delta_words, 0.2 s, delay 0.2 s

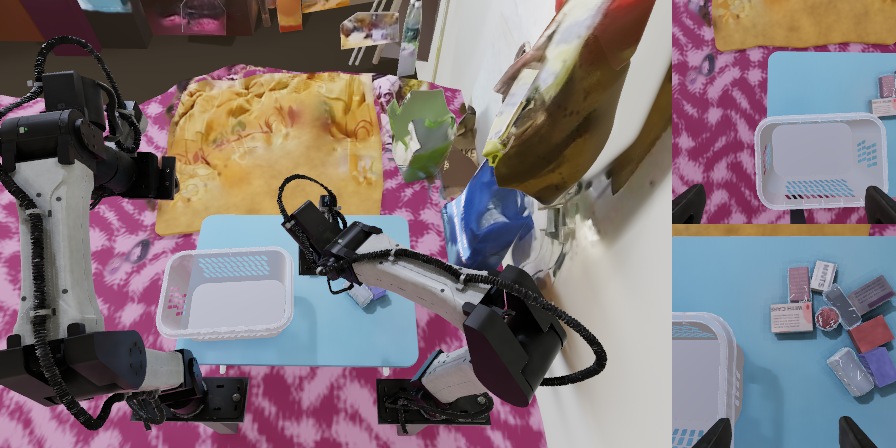R -20 727 402, -13 86 50, 99 10 8, 59. L -314 540 431, 0 89 46, 100 0 0, 94. Camera 952, 1 83 55, 100 -1 0

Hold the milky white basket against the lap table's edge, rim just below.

R left 50 down 40 away 5 tipaway 3 cw 2 tipleft 2 close 1
